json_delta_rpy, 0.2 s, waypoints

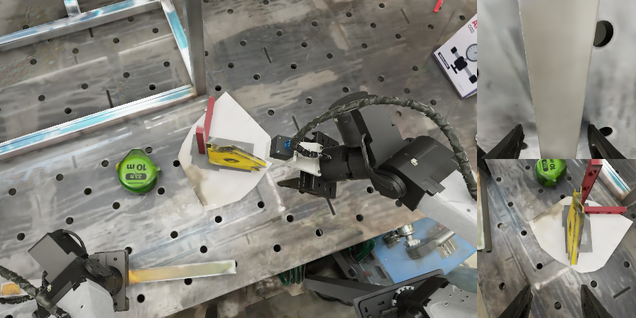R 313 -17 126, 26 57 -78, 91 -41 0, 50. L 216 342 -18, 1 0 -100, 98 -19 1, 66. Camera 197 147 743, 25 -13 -96, -28 -96 6

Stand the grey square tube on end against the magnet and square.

{"right": {"position": {"x": -0.5, "y": -0.1, "z": -0.1}, "rotation": {"roll": -0.2, "pitch": 0.7, "yaw": -0.2}, "grip": 0.54}, "left": {"position": {"x": 0.1, "y": 0.7, "z": -0.3}, "rotation": {"roll": 0.6, "pitch": 0.6, "yaw": 0.0}, "grip": 0.25}}
